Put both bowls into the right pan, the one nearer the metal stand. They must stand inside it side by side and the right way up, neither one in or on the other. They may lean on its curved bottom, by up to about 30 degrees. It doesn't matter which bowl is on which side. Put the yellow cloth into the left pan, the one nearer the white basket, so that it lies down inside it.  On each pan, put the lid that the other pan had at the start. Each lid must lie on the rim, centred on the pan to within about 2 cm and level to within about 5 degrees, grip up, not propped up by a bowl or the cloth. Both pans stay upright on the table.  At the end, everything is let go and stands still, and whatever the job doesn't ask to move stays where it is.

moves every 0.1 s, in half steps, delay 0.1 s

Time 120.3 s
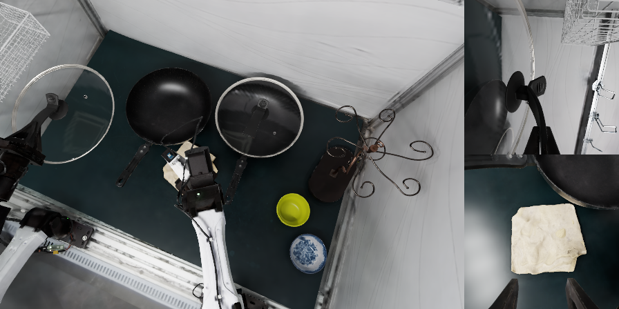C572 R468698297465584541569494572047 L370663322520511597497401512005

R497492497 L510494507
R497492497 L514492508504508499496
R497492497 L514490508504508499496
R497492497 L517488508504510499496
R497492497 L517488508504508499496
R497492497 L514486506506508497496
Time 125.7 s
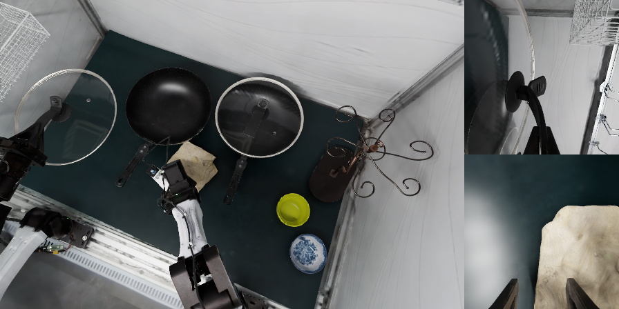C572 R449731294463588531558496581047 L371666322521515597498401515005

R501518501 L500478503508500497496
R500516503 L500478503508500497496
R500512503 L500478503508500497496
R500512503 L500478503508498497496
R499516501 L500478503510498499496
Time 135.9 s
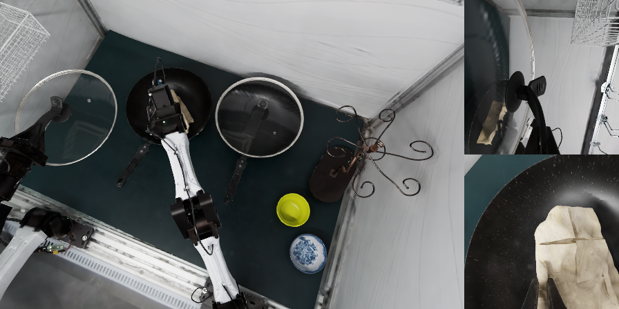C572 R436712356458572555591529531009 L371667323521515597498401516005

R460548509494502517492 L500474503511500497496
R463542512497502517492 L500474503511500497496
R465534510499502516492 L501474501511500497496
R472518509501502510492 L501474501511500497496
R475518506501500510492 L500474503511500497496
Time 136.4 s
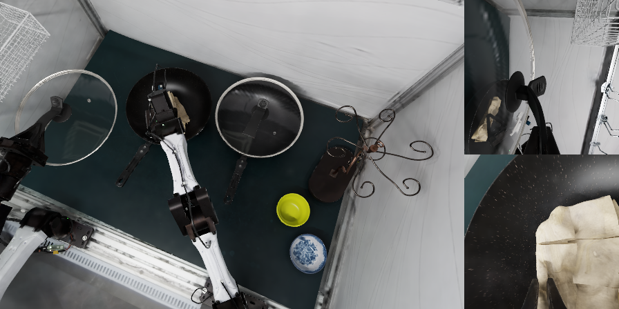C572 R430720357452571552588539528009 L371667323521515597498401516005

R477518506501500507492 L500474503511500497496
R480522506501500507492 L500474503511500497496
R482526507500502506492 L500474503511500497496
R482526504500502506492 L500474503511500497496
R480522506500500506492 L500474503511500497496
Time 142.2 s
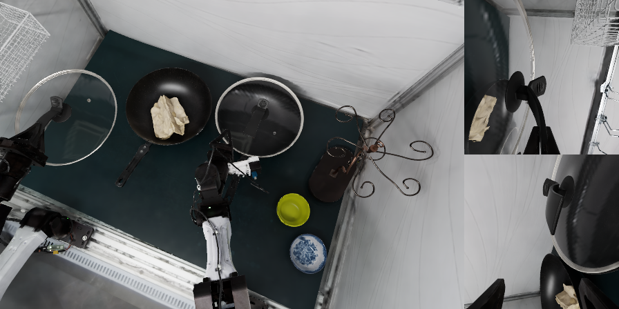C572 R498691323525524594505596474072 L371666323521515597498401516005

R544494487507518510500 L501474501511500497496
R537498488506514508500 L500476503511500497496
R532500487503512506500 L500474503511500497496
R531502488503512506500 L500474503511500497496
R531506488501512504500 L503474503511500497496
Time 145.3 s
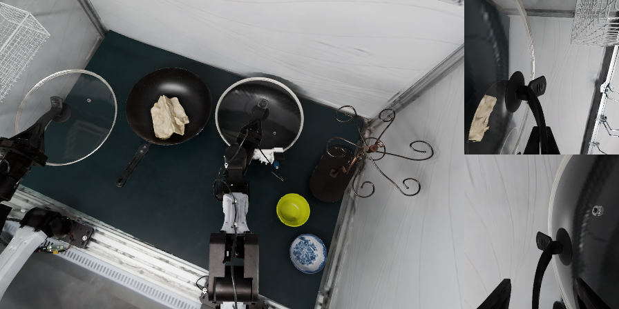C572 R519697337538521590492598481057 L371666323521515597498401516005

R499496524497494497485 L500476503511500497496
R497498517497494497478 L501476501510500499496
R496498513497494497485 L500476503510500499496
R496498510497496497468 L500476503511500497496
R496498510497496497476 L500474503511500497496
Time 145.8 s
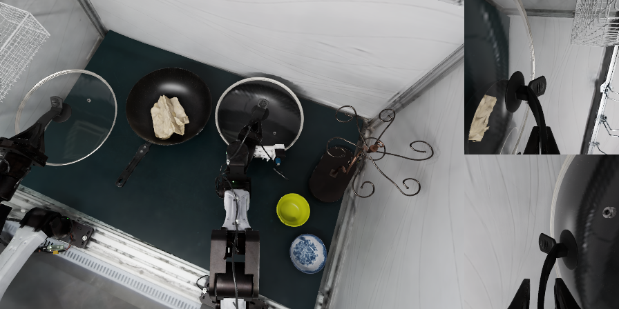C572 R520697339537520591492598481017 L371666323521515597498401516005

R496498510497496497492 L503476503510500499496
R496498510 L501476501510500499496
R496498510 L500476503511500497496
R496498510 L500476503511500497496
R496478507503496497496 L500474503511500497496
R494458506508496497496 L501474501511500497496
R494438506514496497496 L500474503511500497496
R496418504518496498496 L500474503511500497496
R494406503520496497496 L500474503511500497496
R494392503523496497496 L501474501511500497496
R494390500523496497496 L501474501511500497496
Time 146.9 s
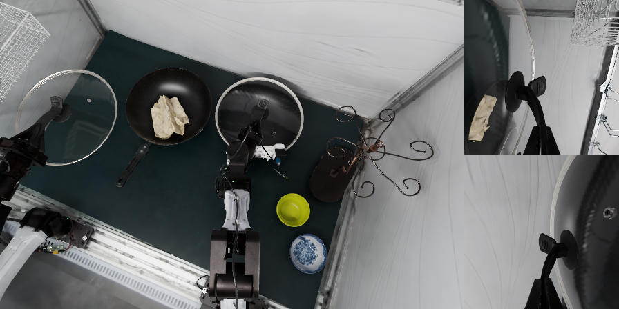C572 R520696339537521590492598481005 L371666323521515597498401516005

R494388500525496497496 L500476503511500497496
R494390500525496497496 L500474503511500497496
R494392503528496497496 L500476503511500497496
R494392503530498498496 L501474501511500497496
R496392504530498498496 L501476501510500499496
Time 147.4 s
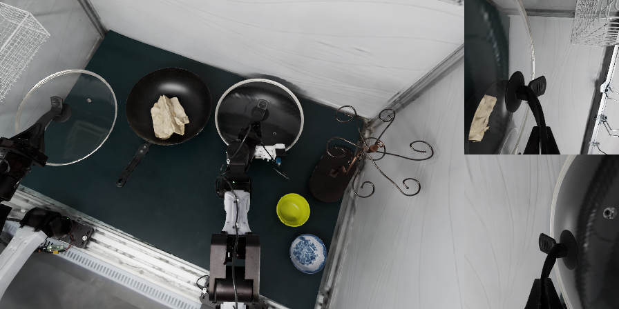C572 R519696338537523590493597479005 L371666323521515597498401516005

R496392504530498498496 L500474503511500497496
R496392504530498498496 L500474503511500497496
R496394504530498498496 L500476503511500497496
R496396507531498500496 L501476501510500499496
R497400509533500498496 L500474503511500497496
R497404511533500498496 L500474503511500497496
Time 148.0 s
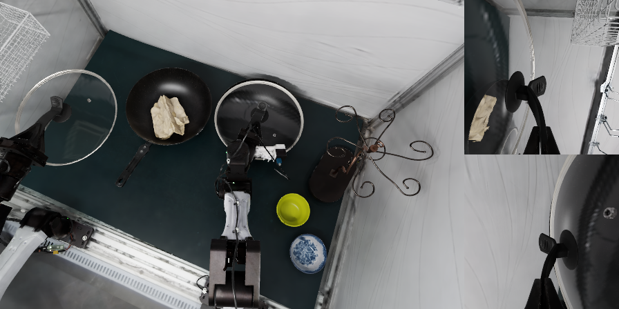C572 R519695337536525590493597476005 L371666323521515597498401516005

R499410513533500498496 L500474503511500497496
R500420514531500500496 L503476503511502497496
R502434513527500498496 L501474501511500497496
R500448508524500498496 L501474501511500497496
R500460506520500500496 L501476501511500497496
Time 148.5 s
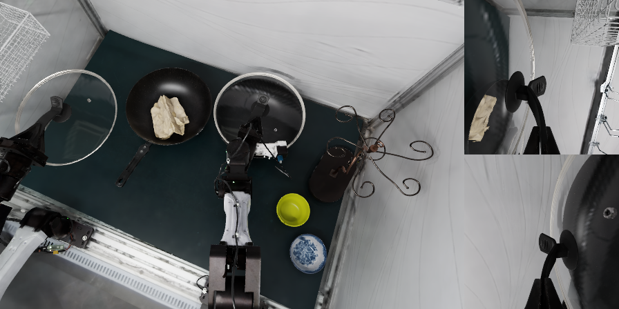C572 R519688338535519592493598482005 L371666323521515597498401516005

R499470504516500498496 L500476503511500497496
R500476503511500500496 L500476503510500499496
R500478503511500500496 L500476503510500499496
R503480503510502499496 L501476501511500497496
R500480503510500499496 L501476501511500497496
R470478507508498500496 L500476503511500497496
R442476510508494500496 L500476503510500499496
R446476512508496500496 L500476503510500499496
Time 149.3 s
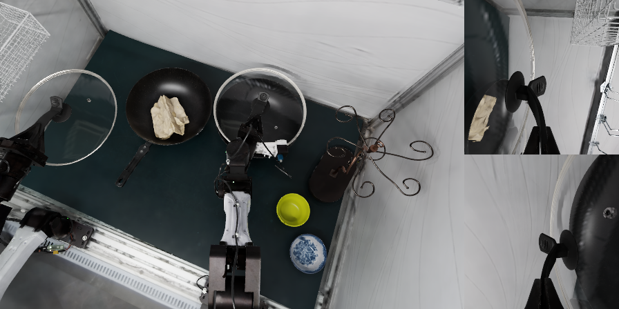C572 R518685338536516592494599486005 L371666322521515597498401516005

R428478516507492501496 L503476503510500499496
R422482516504492501496 L500476503510500499496
R418488515501494501496 L499476504510500499496
R438498512 L499476504510500499496
R438508512497496503496 L503476503510500499496
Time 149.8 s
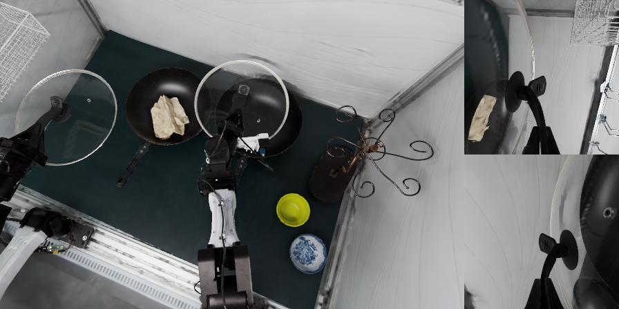C572 R502680341529512595496599489005 L371666322521515597498401516005

R436514513494496503496 L500476503510500499496
R427520518493498501496 L500476503510500499496
R442524516493500501496 L500478503510500499496
R434532519492496503496 L501480501510500499496
R428542519489496503496 L501480501508500497496
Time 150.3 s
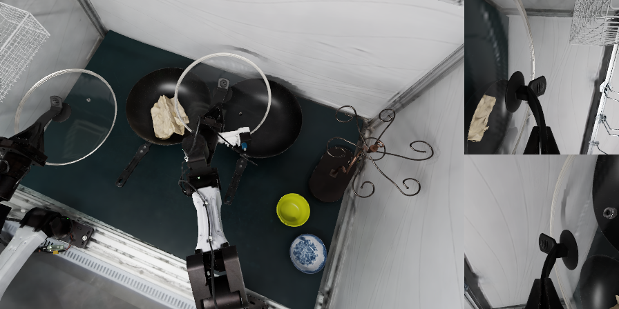C572 R490675342525510596497599490005 L371666323521515597498401515005

R421550523484496502496 L500480503510500496496
R437556519486498500496 L500480503510500496496
R431556519484496499496 L501480501510500496496
R428554519484496499496 L501480501508500497496
R422550522484498499496 L500480503510500496496
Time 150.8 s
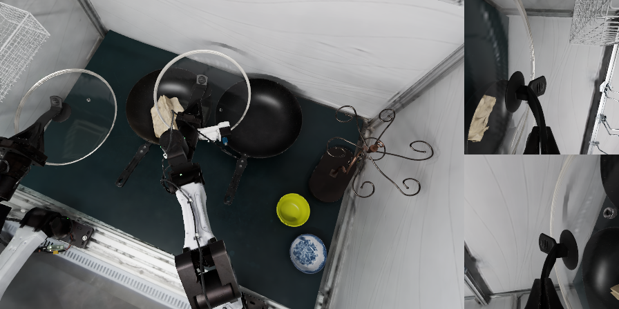C572 R473674345519511598497599489005 L371666323521515597498401515005

R437548519486498500496 L500480503510500496496
R432552518487496502496 L500480503510500496496
R429556518487498499496 L500480503508500497496
R441560517487500499496 L500480503508500497496
R442570516486500497496 L500480503508500497496
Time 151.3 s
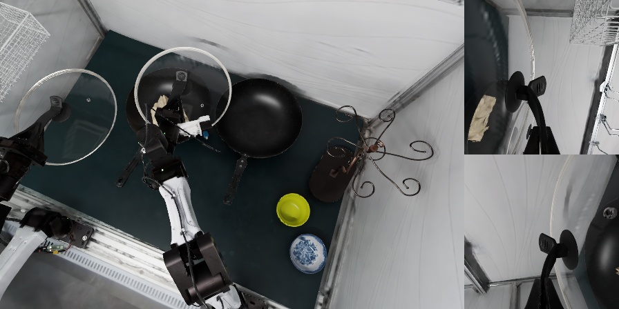C572 R459672347514512598497599488005 L371666323521515597498401515005

R445578513486500497496 L500480503508500497496
R465574513486502497496 L500480503508500497496
R472576512486504497496 L500480503510500499496
R476576510487506496496 L500480503510500499496
R476574510489506497496 L500480503510500499496
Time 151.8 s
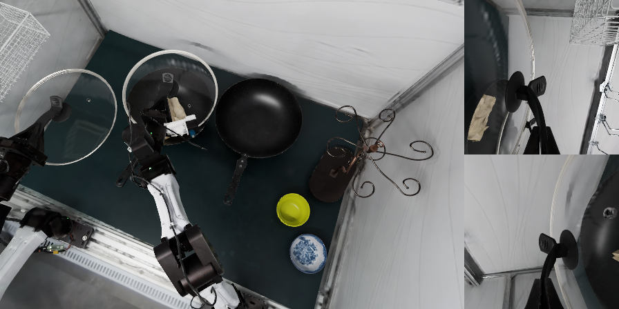C572 R449677349511514598498599486005 L371666323521515597498401515005

R480570509490506499496 L500480503510500499496
R482568507490504499496 L500478503510500499496
R485564507491504497496 L500480503510500499496
R486560509493506499496 L501480501510500499496
R487560507493506499496 L501480501510500499496
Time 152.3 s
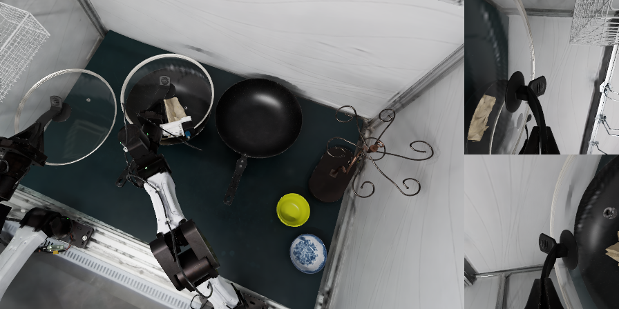C572 R446681349511516598498599484005 L371666323521515597498401515005

R487560507493506499496 L501480501510500499496
R486560506493506499496 L501480501510500499496
R489554506494506500496 L501480501510500499496
R494550506494506500496 L501480501510500499496
R499546504494506500496 L500480503510500499496
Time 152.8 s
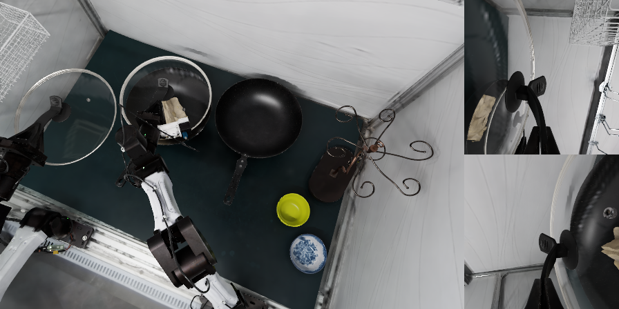C572 R444684350511517598499599483005 L371666322521514597498401515005

R500544506496506499496 L500480503508500497496
R500544506496506499496 L500480503508500497496
R500544506496506499496 L501482504508500497496
R501540504496504499496 L501480504508500497496
R500530500 L501480504508500497496
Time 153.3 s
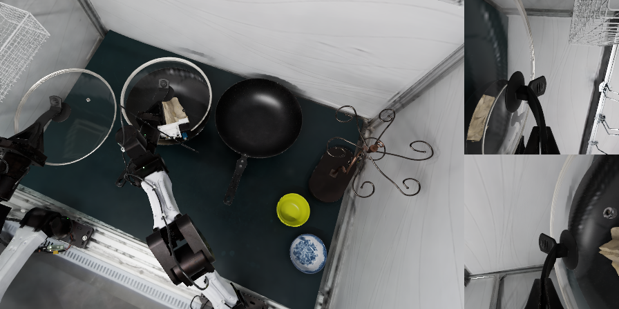C572 R444687350513518598499598482005 L371666322521514597498401515005

R499512499 L500480503508500497496
L500480503508500497496
R500496497 L501480504508500497496
R501496499 L503480503510500499496
R503496500 L501480504510500499496
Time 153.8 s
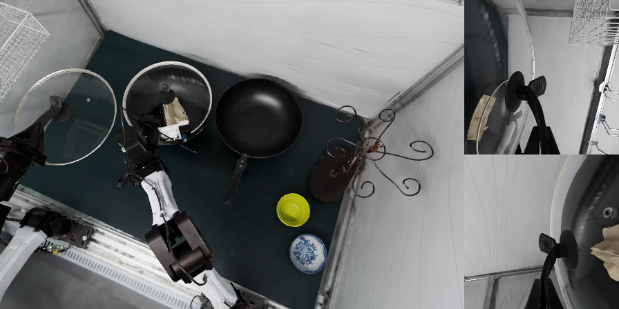C572 R443690350513519597499598481005 L371666323521515597498401515005

R503496500 L500478503510500499496
R503496500 L499478501510500499496
R503510500499500501496 L500478503510500499496
R503526500 L501478501510500499496
R503536500 L501478501510500499496
R501544499 L500478503510500499496
R503554500 L500478503510500499496
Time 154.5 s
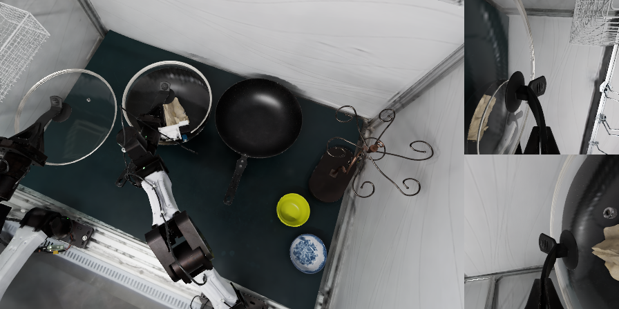C572 R443690350513518597498598482005 L371666323521515597498401516005

R503562500 L500478503510500499496
R503562497490500496496 L500478503510500499496
R504558496487500496496 L500478503510500499496
R506554494486500494496 L500478503510500499496
R506554491484500493496 L501478501510500499496
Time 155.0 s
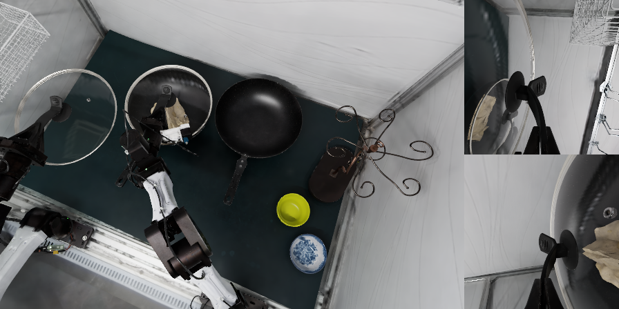C572 R443695350513519597498598481005 L371666323521515597498401516005

R506554491486498492496 L501478501511500497496
R507554493486498492496 L500478503511500497496
R506550494486498492496 L499478501510498496496
R506546494487498493496 L500478503510500496496
R503546494487498493496 L500478503511500497496
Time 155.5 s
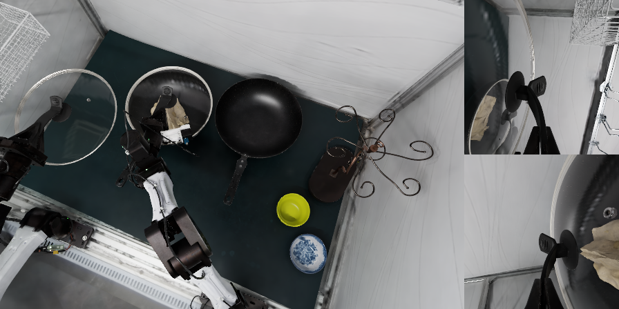C572 R443696350514520597497598480005 L371666323521515597498401516005

R501534496491498494496 L500478503510500496496
R500518497496498499496 L501478501511500497496
R500518497496498499540 L501474501511500497496
R501520499496498499540 L500474503511500497496
R501528496491498494540 L500474503511500497496
R500554492479496487529 L500474503511500497496
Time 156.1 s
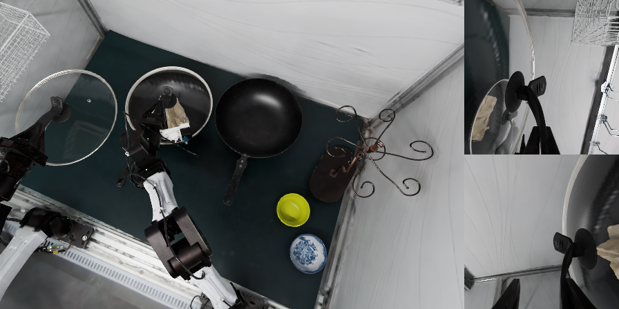C572 R443692351514514598493599487044 L371667323521515597498401516005

R497560492477496486522 L501474501511500497496
R500574492472494483508 L501474501511500497496
R500580492469494480500 L500474503511500497496
R500580492469494480500 L500474503511500497496
R499578490469496480500 L500474503511500497496
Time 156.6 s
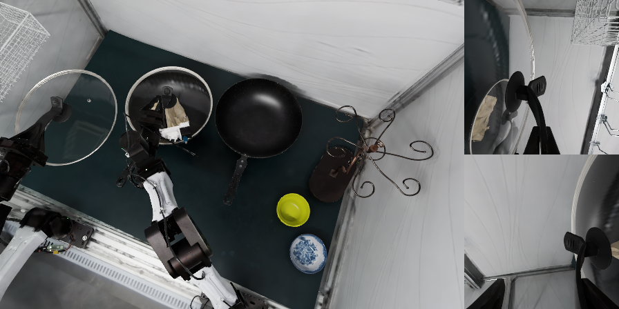C572 R443688351514509599490599492072 L371666323521515597498401516005

R501576490470498482500 L501474501511500497496
R504570490473498485500 L501474501511500497496
R506562491477500486500 L500474503511500497496
R506552491482500487500 L500474503511500497496
R504540493484500490500 L500474503511500497496
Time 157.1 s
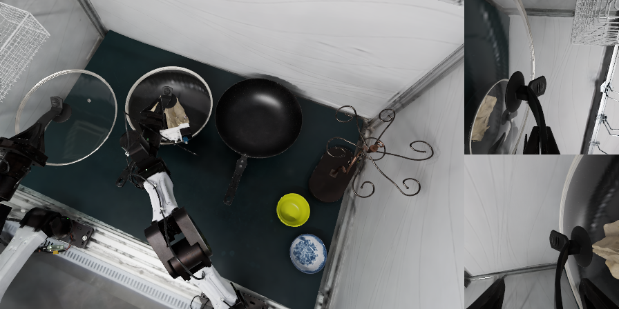C572 R443693350512516598494599484072 L371666323521515597498401516005

R504530496490500493500 L501474501511500497496
R501520499493500496500 L500474503511500497496
R500512500 L500474503511500497496
R501506501 L500474503511500497496
L503474503511500497496
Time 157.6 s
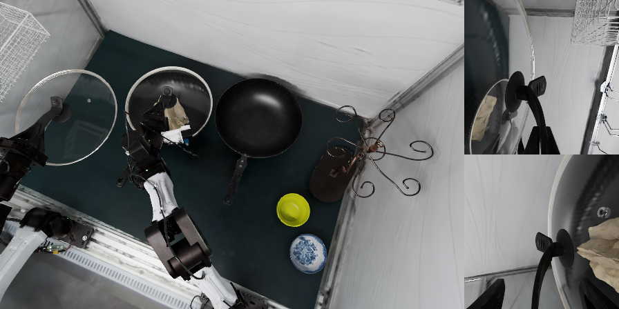C572 R443698349513522597498598478072 L371666323521515597498401516005

L503474503511500497496
L500474503511500497496
R497494492 L499474504511498497496
R496488482 L500474503511498497496
R495482468 L500474503511500497496
R495470456 L499474504511500497496
R492448445507502504500 L499474504511500497496
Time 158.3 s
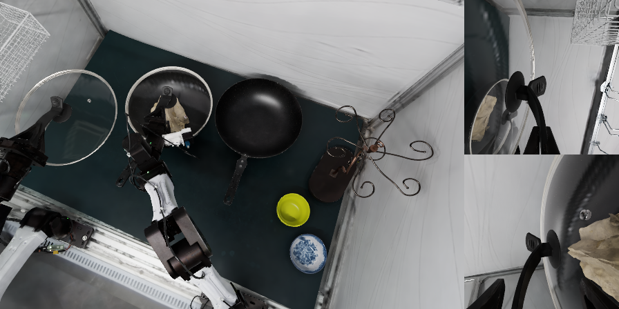C572 R443701347513524596500597475072 L371666322521515597498401516005

R491438438509504506500 L501474501511500497496
R494436435510504507500 L500474503511500497496
R497440435510506507500 L501474501511500497496
R499444432510506507500 L500474503511500497496
R499446429511508508500 L501474501511500497496
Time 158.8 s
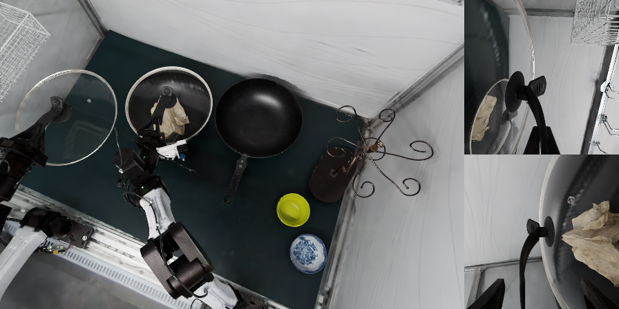C572 R440698335511525596503597474072 L371666322521515597498401516005

R516438435504504501500 L501474501511500497496
R533430440499502496500 L501474501511500497496
R556426443491500489500 L500474503511500497496
R567434440484496482500 L500474503511500497496
R563456447481494479500 L500474503511500497496
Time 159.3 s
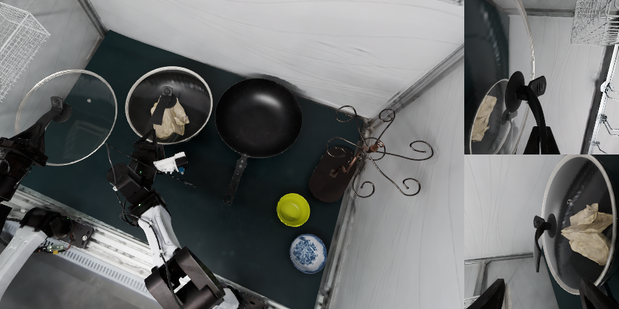C572 R442692323510526596505596473072 L371666322521515597498401516005

R570480451477492475472 L501474501511500497496
R576498451473490471472 L501474501511500497496
R570506454474490472485 L500474503511500497496
R575504456476488473500 L499474504511500497496
R576504457476488473500 L500474503511500497496
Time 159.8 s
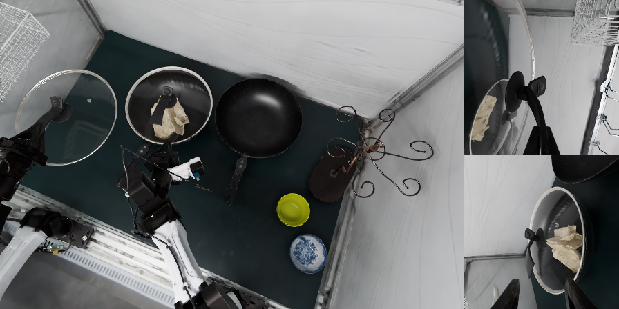C572 R456687313510538592522589460045 L371666322521515597498401516005

R572508458477488475500 L501474501511500497496
R575508458477488475500 L500474503511500497496
R575510456476486473500 L501474501511500497496
R570510460477486475500 L501474501511500497496
R572508458477486475500 L500474503511500497496
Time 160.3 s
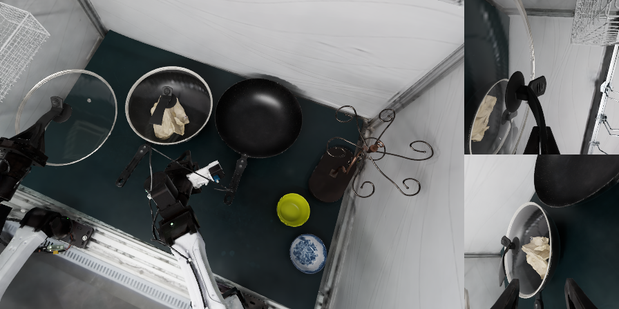C572 R471689306512550586537578449045 L371666322521515597498401516005

R572510456476484473500 L500474503511500497496
R568510457477486475500 L500474503511500497496
R569510456476486473500 L501474501511500497496
R570512454476484473500 L500474503511500497496
R568512457477486475500 L501474501511500497496
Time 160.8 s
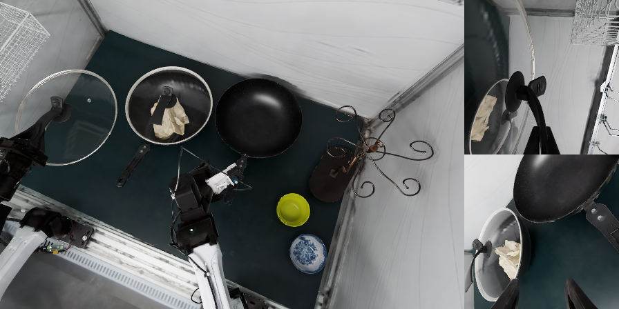C572 R485692300515560578552563442045 L371666322521515597498401516005

R569512456477484475500 L500474503511500497496
R570512454477482472500 L501474501511500497496
R565512457479484476500 L500474503511500497496
R568510457477484475500 L501474501510500499496
R568510457476484473500 L500474503510500499496
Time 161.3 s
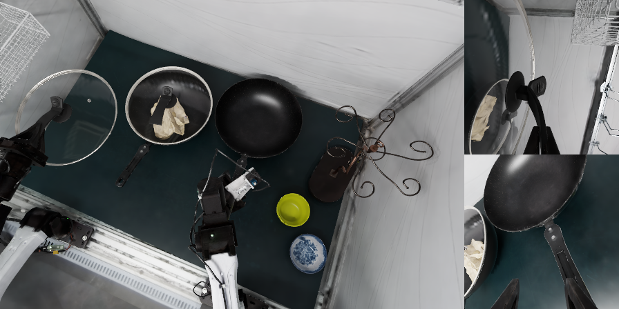C572 R500695292520569570564545438045 L371666322521515597498401516005

R565508457480484475500 L500474503510500499496
R566510456479484473500 L500474503511500497496
R569512456479482473500 L501474501511500497496
R565512460480484475500 L501474501510500499496
R565520460477484475500 L500474503510500499496
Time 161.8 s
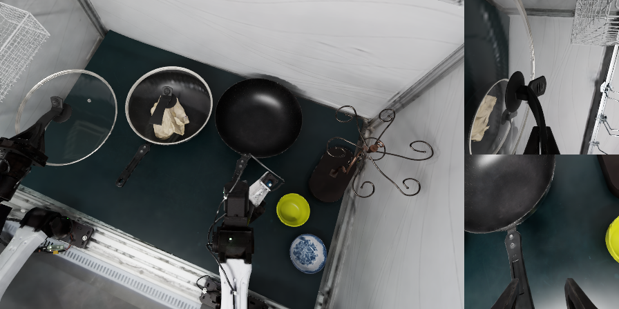C572 R515699285526575560574525437045 L371666322521515597498401516005

R562526460479482473500 L499474504511500497496
R556524466480484475500 L500474503511500497496
R548528471481484476500 L501474501510500499496
R541522481487484479500 L500474503510500499496
R537524486490488482500 L500474503511500497496
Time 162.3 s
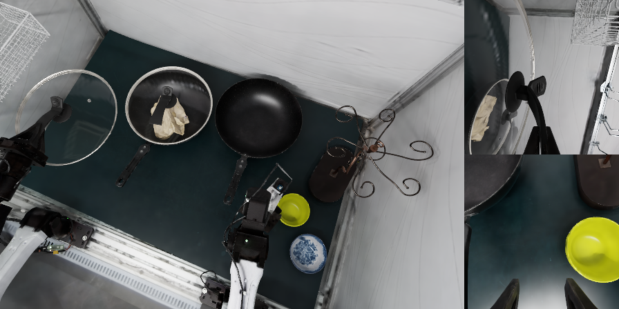C572 R526705278533580550581504441045 L371666323521515597498401516005

R534522491491490483500 L500474503511500497496
R528514497496492484500 L501474501511500497496
R525506500498494487500 L501474501511500497496
R523502500500498489500 L501474501511500497496
R523502500500498489500 L500474503511500497496
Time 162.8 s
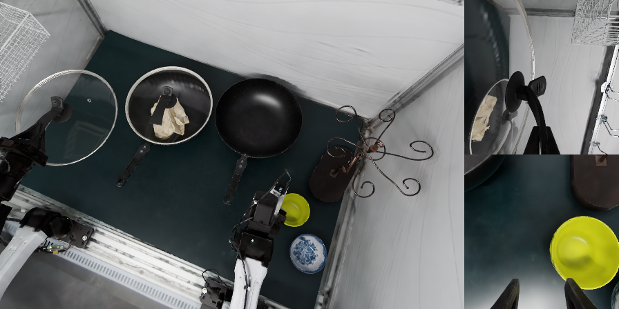C572 R530711275535582546584494447045 L371667323521515597498401516005

R521504498500500489500 L500474503511500497496
R524506496500500489500 L501474501511500497496
R524504496501502490500 L501474501511500497496
R521500498501502493500 L501474501511500497496
R516494501503504494500 L499474501511500497496
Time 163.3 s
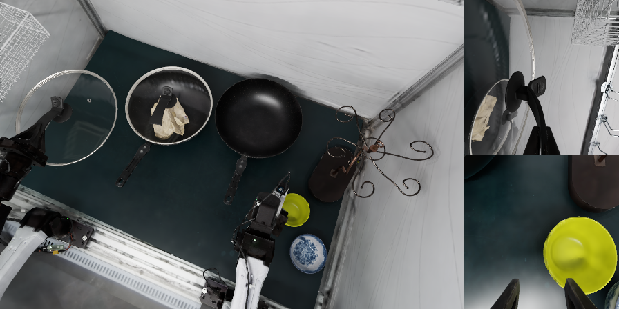C572 R533714274537581545586489450045 L371667323521515597498401516005

R513492504504504496500 L499474501511500497496
R511490503504504496500 L500474503511500497496
R511490503504504496500 L501474501511500497496
R511490503504504496500 L500474503511500497496
R509490503504504496500 L501474501511500497496
R507492501506504497500 L500474503511500497496
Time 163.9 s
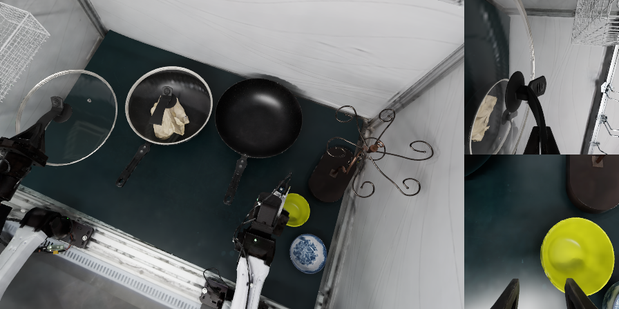C572 R534714274538581544585487449045 L371667323521515597498401516005

R504494501 L501474501511500497496
R503496500 L500474503511500497496
L501474501511500497496
L500474503511500497496
L501474501511500497496
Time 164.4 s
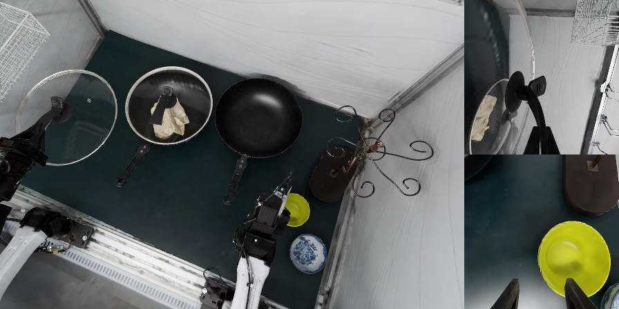C572 R535713274540580545585487448045 L371666323521515597498401516005

L500476503511500497496
L501474501511500497496
L500476503510500499496
R511516517 L500476503510500499496
R524532532 L500476503510500499496
R530548541 L501478504510500499496
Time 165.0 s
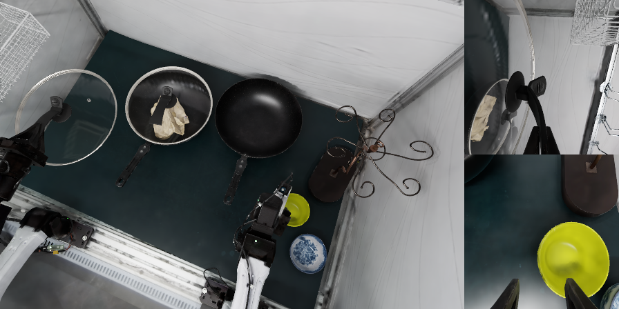C572 R536714275541579546584487448045 L371666322521515597498401516005

R527552544 L501478504510500499496
R516538541503494500500 L500478503510500499496
R510532535504492499500 L500478503510500499496
R503532525503492500500 L500480503510500499496
R500538517501494501500 L501478504510500499496
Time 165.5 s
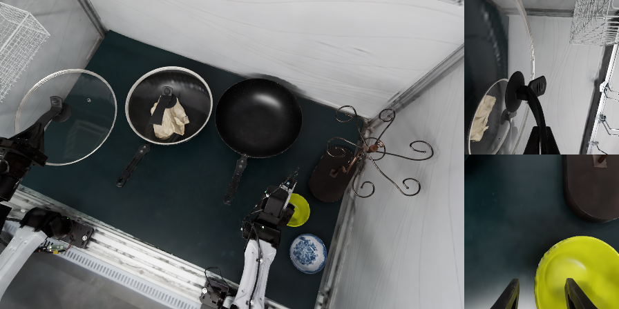C572 R540723280541580544583487446045 L371666322521515597498401515005

R499530510500494500486 L501478504510500499496
R497518509500494500486 L501478504510500499496
R497508509500494500462 L500478503510500499496
R497506509499494501469 L499476501511500497496
R496508504499494501488 L500476503511500497496
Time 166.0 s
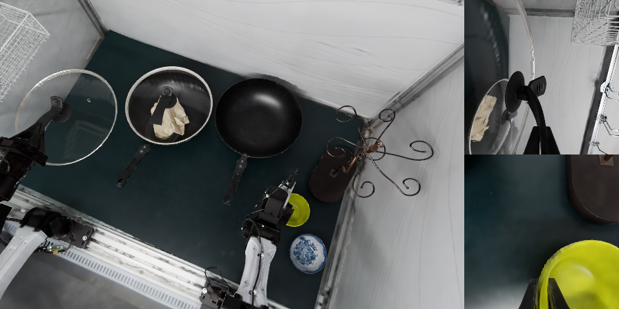C572 R541726281541579545583488446010 L371666323521515597498401516005

R497508503496494501494 L501476501511500497496
R497508503499496501494 L501476501511500497496
R497506503499496501494 L501476501511500497496
R497476503 L499476501511500497496
R499448501 L499476501511500497496
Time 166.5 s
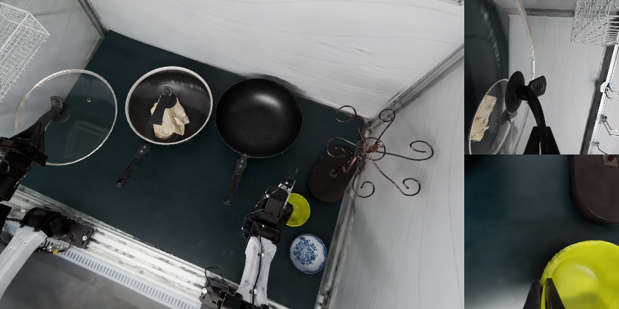C572 R540726281540579546584487448007 L371666323521515597498401516005

R499408501 L500476503511500497496
R500372503 L500478503510500499496
R500376500 L500478503510500499496
R497404492 L500478503510500499496
R493456482492502503494 L500478503510500499496
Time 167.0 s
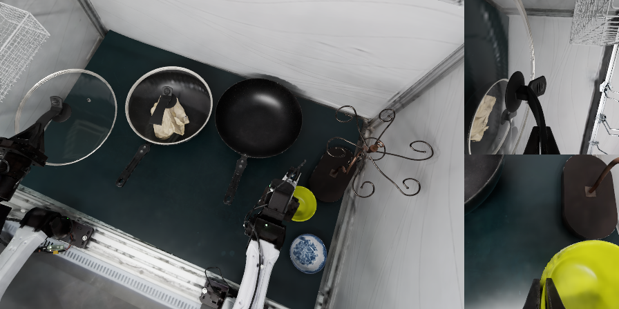C572 R541708284540577549585489448007 L371666322521515597498401515005

R493484479490502504494 L500478503510500499496
R494490483494502503494 L500478503508500497496
R497484492 L500478503508500497496
R500480497 L500478503508500497496
R500476500 L501478504508500497496
